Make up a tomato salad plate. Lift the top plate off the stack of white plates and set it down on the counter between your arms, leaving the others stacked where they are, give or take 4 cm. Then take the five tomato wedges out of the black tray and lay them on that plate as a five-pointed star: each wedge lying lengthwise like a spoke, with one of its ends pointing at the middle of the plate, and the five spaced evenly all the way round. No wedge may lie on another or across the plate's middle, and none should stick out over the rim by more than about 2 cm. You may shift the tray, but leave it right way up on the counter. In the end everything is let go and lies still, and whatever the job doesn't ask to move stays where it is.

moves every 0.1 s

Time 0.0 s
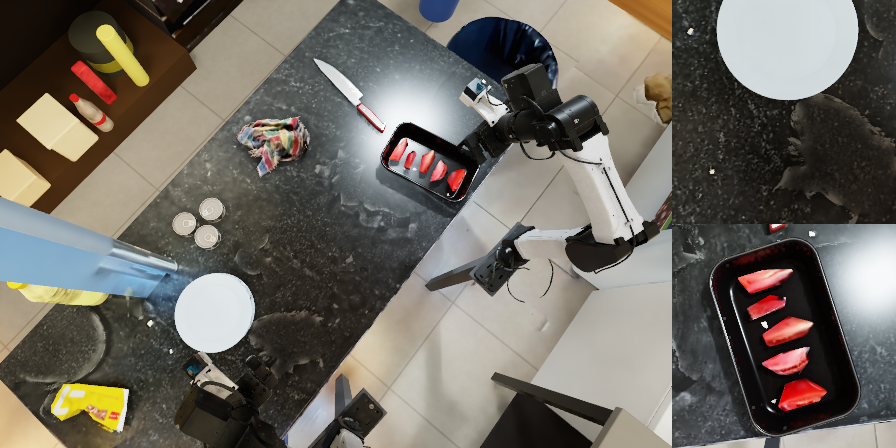C577 R573713352468589532572501570095 L450711227468589532571500571094

L498508499504498497460
L496516498507495495460
L494527496513492491460
L493529497518490490464
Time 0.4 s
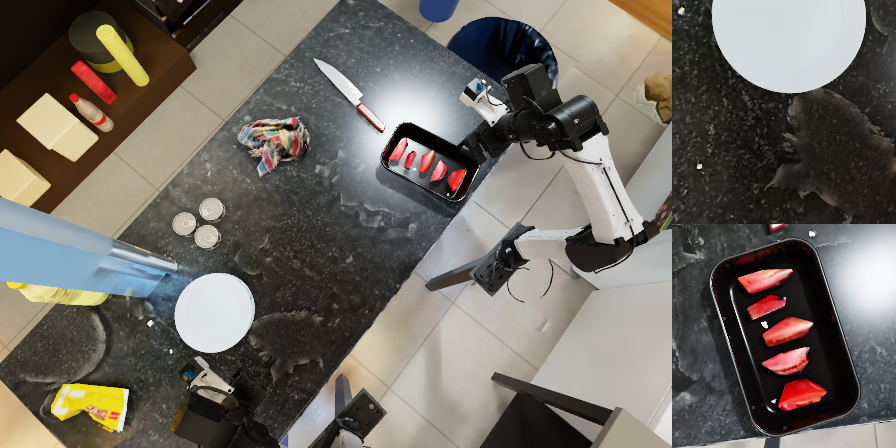C577 R573713352468589532572501570095 L448719224473590533566492575038

L492529499522489490473
L491527503524489491491
L489526505525489491500
L488525506525489491500
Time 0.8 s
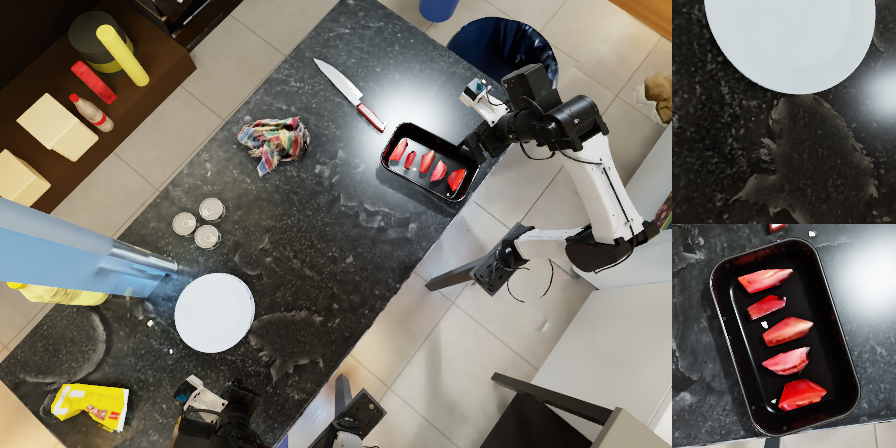C577 R573713352468589532572501570095 L446732221479587546551470581020

L488524506525489491500
L488525506525489491500
L488526505525489491500
L487527504525488491500
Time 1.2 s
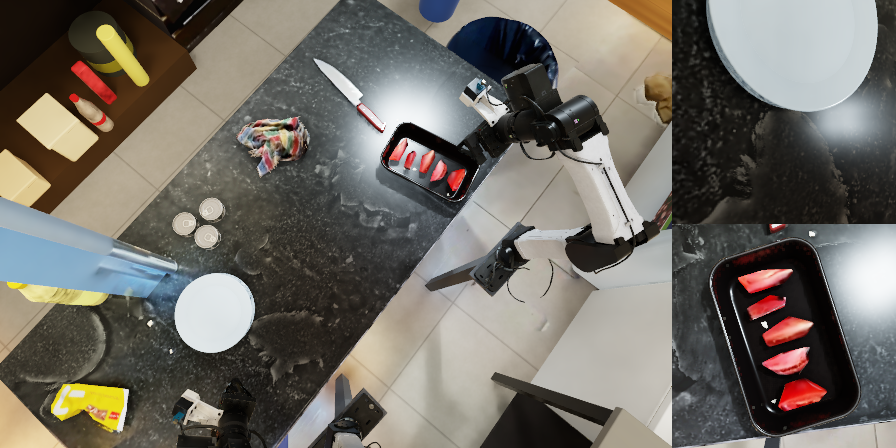C577 R573713352468589532572501570095 L443744220481578559534448579020

L486528504525488490500
L485527504525488490500
L484526503525488490500
L484526502525488491500
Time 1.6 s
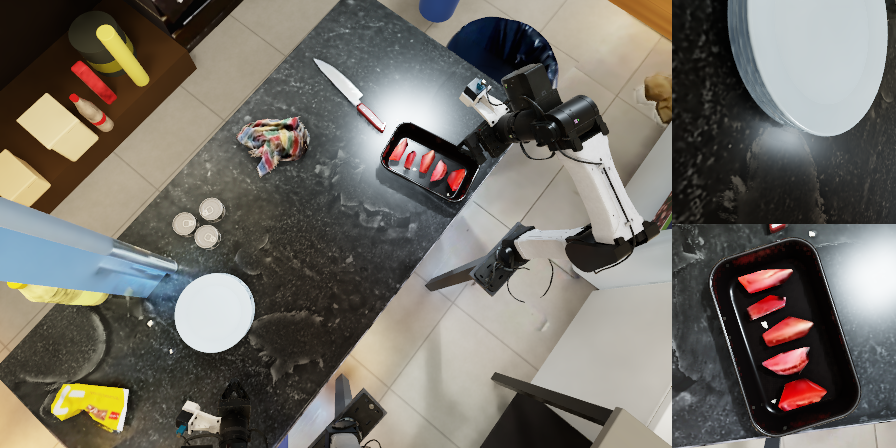C577 R573713352468589532572501570095 L439756219481568571514430570020

L485526501525488491500
L485526501525488491500
L484525502525488491500
L482524502525488491500
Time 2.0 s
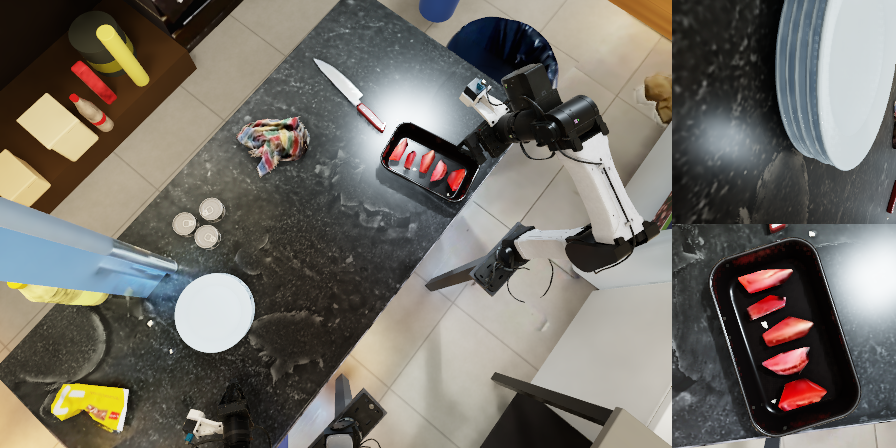C577 R573713352468589532572501570095 L436769217478555581493417555020

L481513512521491494500
L480501520517493497500
L481492524513495500500
L486490521510498501500
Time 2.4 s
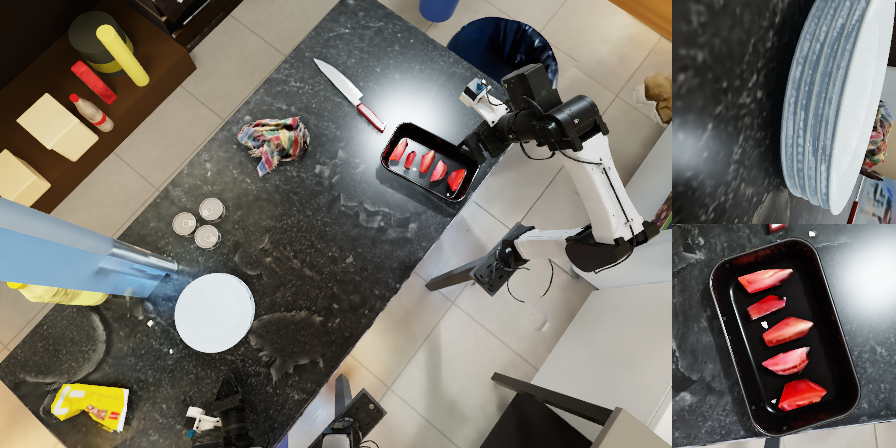C577 R573713352468589532572501570095 L431773221473546585485411543020

L490491517508499500500
L494492515506499499500
L497493515504500499500
L499495514503501498500
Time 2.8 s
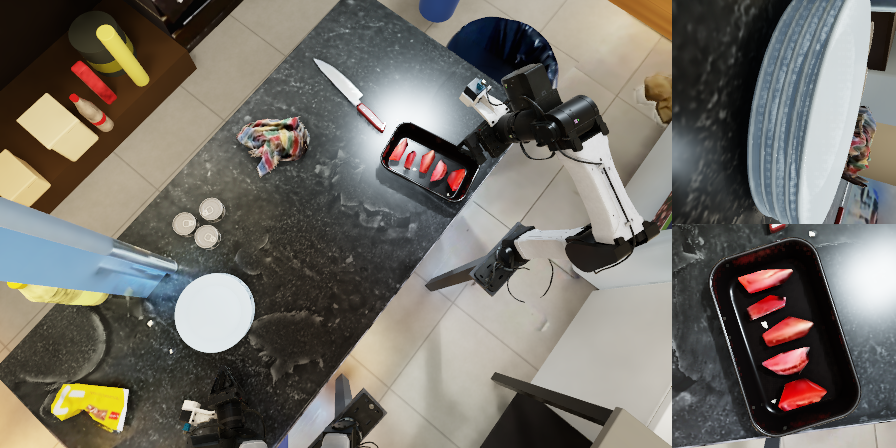C577 R573713352468589532572501570095 L429771225472542586485409539020

L498496511
L498497510
L496496510
L496496509
